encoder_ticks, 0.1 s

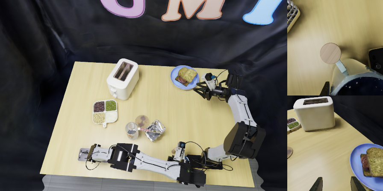R joints -12 91 67 -35 -59 -52, 379 -245 217, 45 78 -44, 86 -51 -2, 41. L joints -100 129 110 -72 -26 -89, -1 -132 88, 43 -6 -90, -19 -98 -2, 14. Camera -100 44 1002, 46 1 -89, 6 -100 1
1907,3079,2815,1651,1373,1451,41,913,3512,3299,1233,1756,1038,14

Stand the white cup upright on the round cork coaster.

1907,3079,2815,1651,1373,1451,42,913,3512,3299,1233,1756,1038,1
